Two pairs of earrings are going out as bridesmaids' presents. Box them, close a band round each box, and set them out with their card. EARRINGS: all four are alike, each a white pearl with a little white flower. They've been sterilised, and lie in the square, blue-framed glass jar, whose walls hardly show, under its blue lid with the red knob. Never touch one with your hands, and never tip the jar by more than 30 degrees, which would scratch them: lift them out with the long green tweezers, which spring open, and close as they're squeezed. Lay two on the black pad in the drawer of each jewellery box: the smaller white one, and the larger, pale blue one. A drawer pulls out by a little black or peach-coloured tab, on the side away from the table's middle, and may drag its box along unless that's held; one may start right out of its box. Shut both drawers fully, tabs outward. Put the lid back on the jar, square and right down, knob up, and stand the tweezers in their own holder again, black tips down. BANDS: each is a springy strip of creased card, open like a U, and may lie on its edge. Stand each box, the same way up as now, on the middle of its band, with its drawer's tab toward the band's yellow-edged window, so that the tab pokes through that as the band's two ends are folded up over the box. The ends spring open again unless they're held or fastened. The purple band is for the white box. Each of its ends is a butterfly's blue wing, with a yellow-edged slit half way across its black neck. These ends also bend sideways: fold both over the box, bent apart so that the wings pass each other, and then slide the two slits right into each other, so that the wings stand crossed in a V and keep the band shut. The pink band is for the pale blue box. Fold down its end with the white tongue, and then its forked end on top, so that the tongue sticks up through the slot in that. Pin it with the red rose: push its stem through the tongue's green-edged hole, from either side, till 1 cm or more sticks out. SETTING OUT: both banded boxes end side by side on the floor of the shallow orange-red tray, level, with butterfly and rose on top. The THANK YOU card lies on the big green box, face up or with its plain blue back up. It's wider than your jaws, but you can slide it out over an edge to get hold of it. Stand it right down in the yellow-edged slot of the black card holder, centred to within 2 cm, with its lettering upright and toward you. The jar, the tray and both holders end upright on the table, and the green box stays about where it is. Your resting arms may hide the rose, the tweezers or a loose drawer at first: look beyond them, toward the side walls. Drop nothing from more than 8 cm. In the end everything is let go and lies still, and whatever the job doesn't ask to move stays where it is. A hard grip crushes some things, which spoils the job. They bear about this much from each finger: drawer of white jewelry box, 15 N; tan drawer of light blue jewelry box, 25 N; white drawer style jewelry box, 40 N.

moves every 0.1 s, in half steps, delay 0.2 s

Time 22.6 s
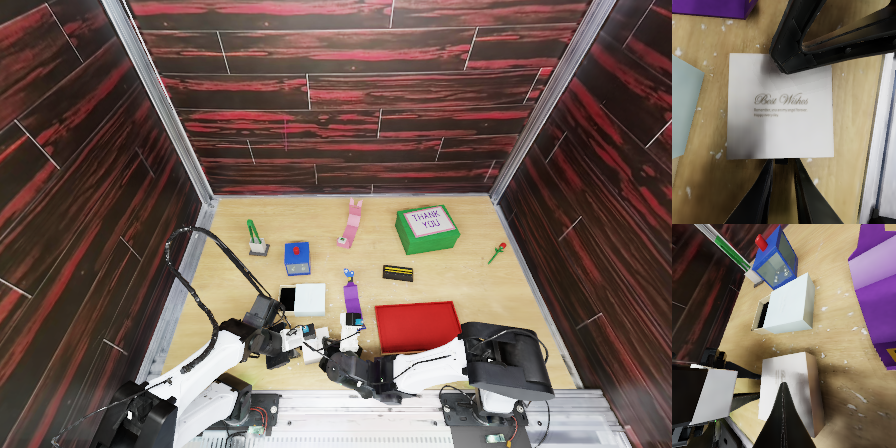C550 R488707323445550567577562517000 L471719319548587509520499402024

R505516505499496496500 L505502505
R504508501499498498500 L501502504
R502506499500500500500
R502506499
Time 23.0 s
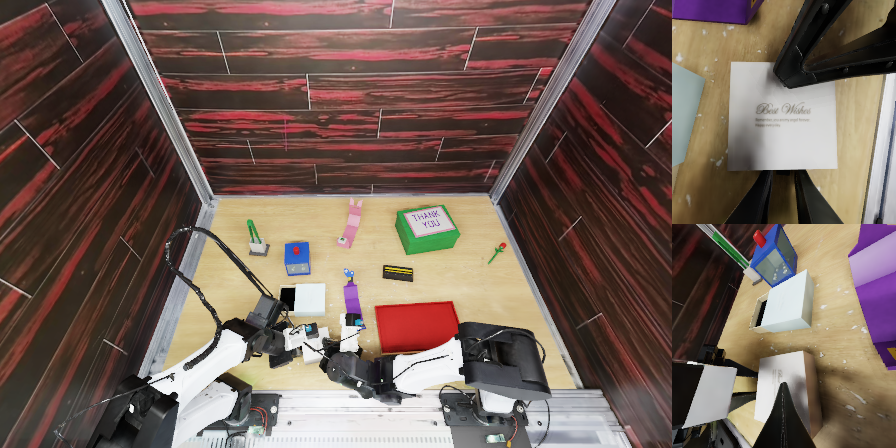C550 R488708323445550567577562517000 L472719319549587510520499402024

R504506501
R505508503
R507508504
R507508504
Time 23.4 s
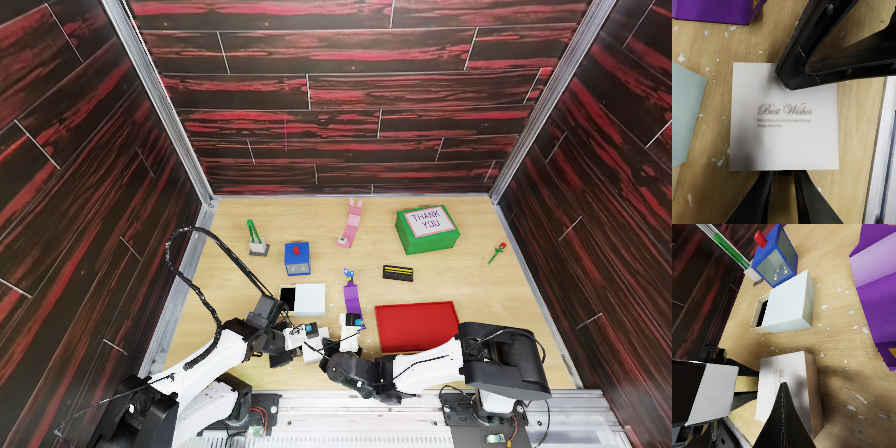C550 R488708323445550567577562517000 L472720319549587510521499402024

R507508504
R505508503
R507508504
R505508503
R505506503
R503506503
R503506503
R503506503
R505506503
R505506503
R503506503
R503504503
R501504502
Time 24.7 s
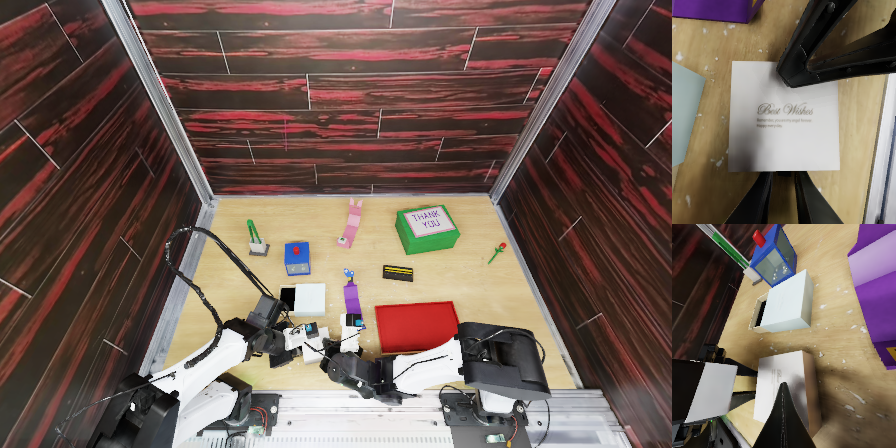C550 R489709323445550567577562517000 L472720319548587509521499402024

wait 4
L500498500500500500495
L500498500500500500495
L500498500500500500495
L500500500500500500495
L500500500500500500495
L500498500500500500495
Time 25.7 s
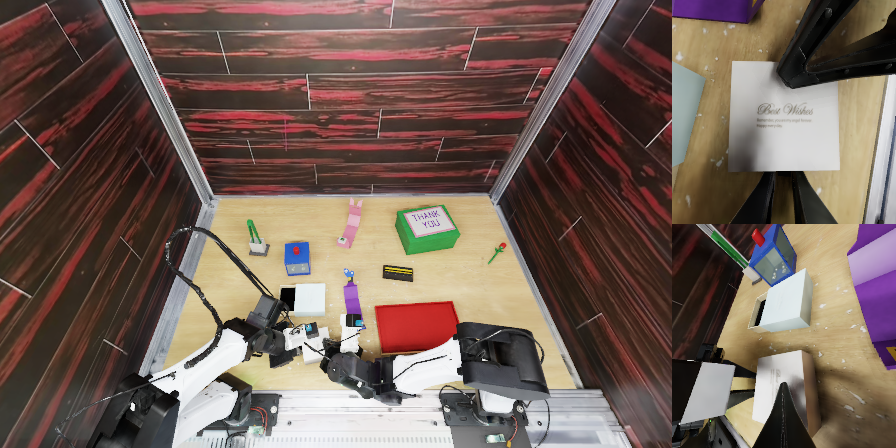C550 R489709323445550567577562517000 L472720319548587509521499402016

L500498500500500500495
hold
hold
hold
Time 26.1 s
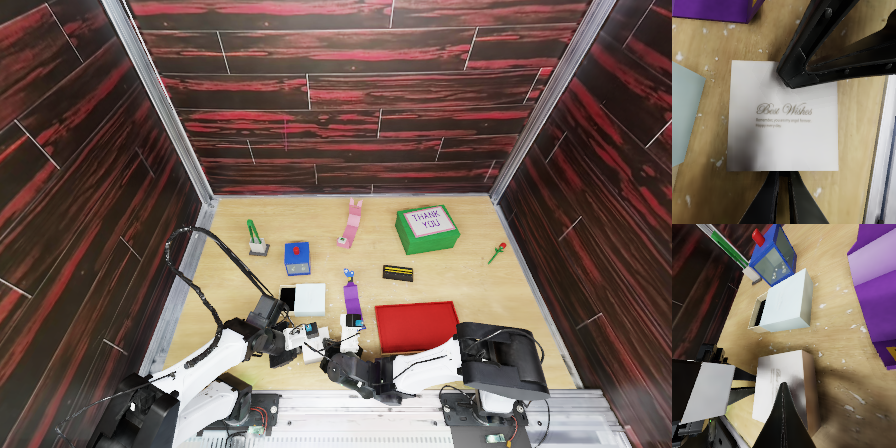C550 R489709323445550567577562517000 L472720319548587509521499402011

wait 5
R500502500
R502504501498502501500
R502508499
R502510499500500500500
R512530493497496489500
R524548488493494478500
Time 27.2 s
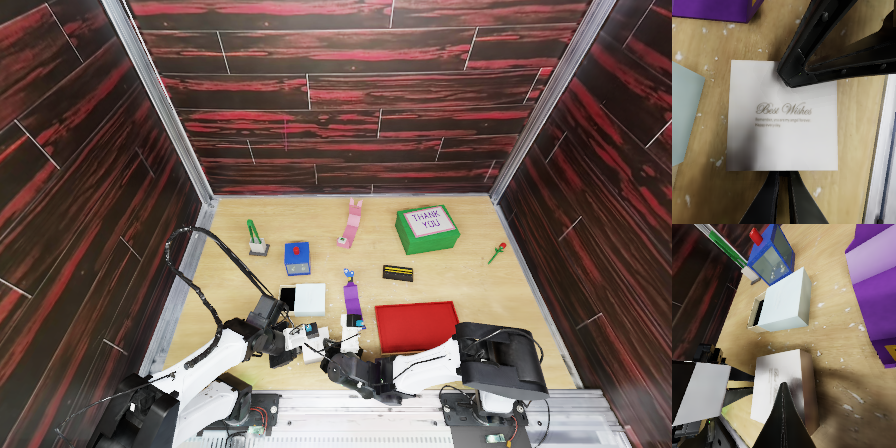C550 R489710323445550567577562516000 L472720319548587509521499402011

R531562485491492471500 L494500500
R540574482489492464500 L486500498
R542576482489492464500 L478500496
R540576480489492464500 L471500492
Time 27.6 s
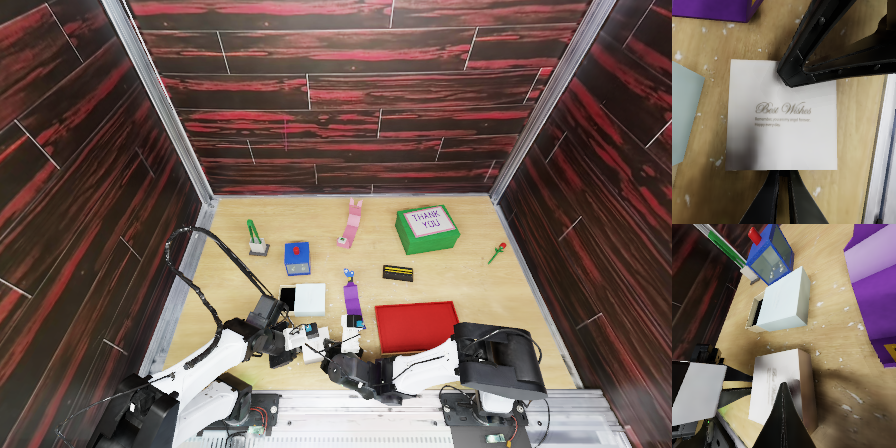C550 R489710323445550567577562516000 L471720319548587509521499402010

R542576480489492464500 L467500491
R544578481489492462500 L466502489
R546580481489492462500 L466502487501506496500
R546582481488492460500 L465504485501508496500
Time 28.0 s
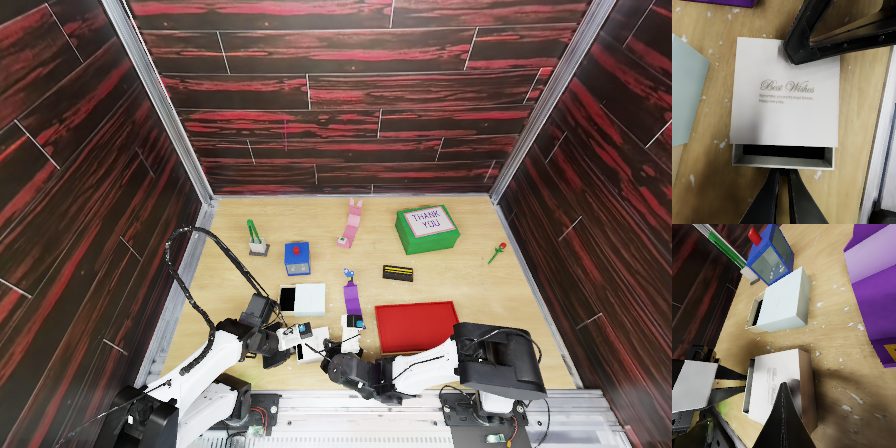C550 R489710323445550567577562516000 L466719319547588510523499403011

R549584480488490460500 L465506483501508498500
R549586480488490460500 L466506481501510498500
R551588478488490458500 L480506482501510498500
R554590477486490457500 L489506485499508498500
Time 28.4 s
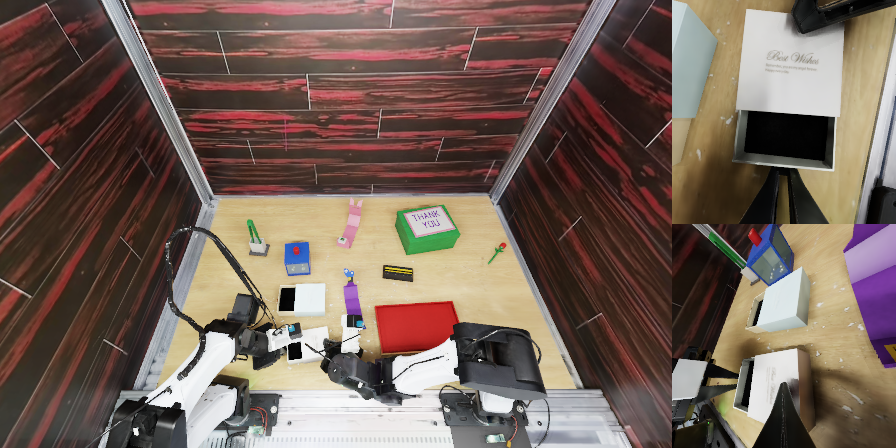C550 R489710323445550567576563516000 L460719318547588511523499403011

R528544489494496476500 L502504486499508496513
R502500499500500494500 L503504488499506496513
R493482502501502502500 L503504488497504495508
R484466506501502511500 L503504490
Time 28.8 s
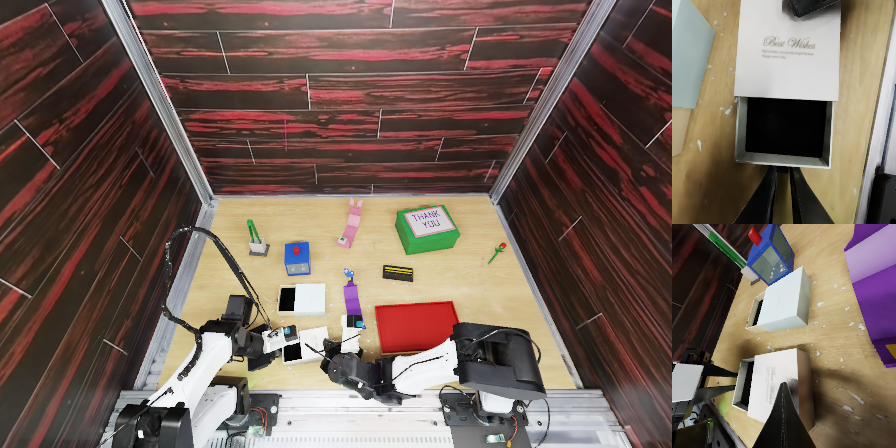C550 R489710323445550567576563516000 L459719318547588510521501402023

R490460506503502505500 L504504491
R495456503502500499500 L504504491497502495500
R496444501 L505504489497502495500
R495434503 L505504489497502495500
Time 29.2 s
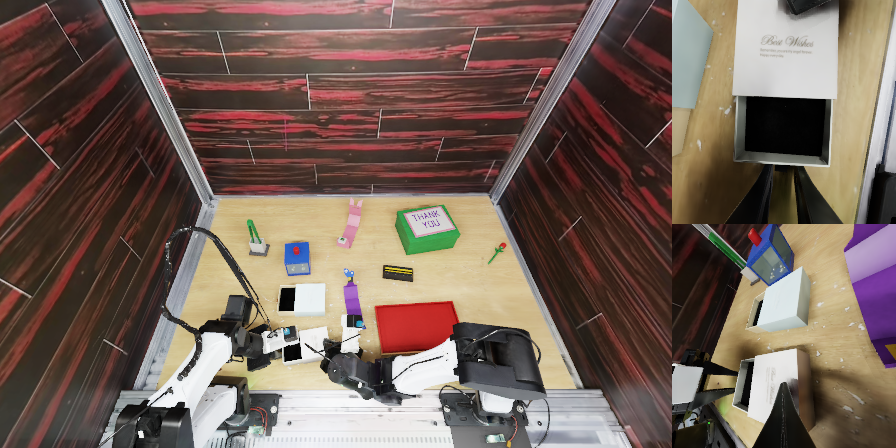C550 R489710323446550567577562516000 L459719318547588511520501402023

R493442502 L505504489497502495500
R495458503 L505504489495502495500
R498484499 L505504489495502495500
R499498498501498498500 L505504489495500495500
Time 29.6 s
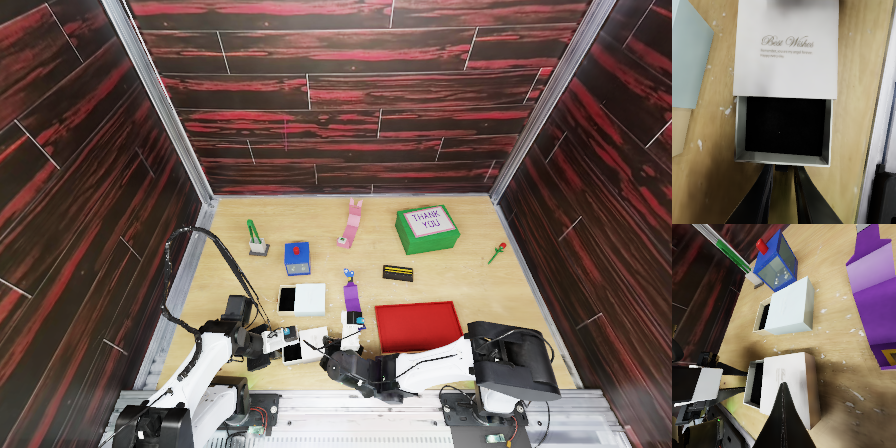C550 R489705323446550567577562516000 L459719318547588511520501402023

R498496499 L504504491495500495500
R498496499 L504504491495500495500
R498496499 L504504491495500495500
R498496499 L504504491
R498496499 L504504491
R498496499 L504504491
R498496499 L504504491
